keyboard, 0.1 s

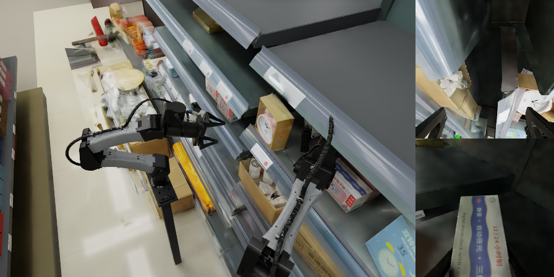R 336 593 597, 25 24 94, 97 -15 -22, 52. L 39 720 706, 96 26 14, 25 -97 5, 92. Camera 823, 0 73 68, 100 0 0

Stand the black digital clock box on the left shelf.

R> f1 s1 e1 x16 L> d2 r6 s13 e2 l1
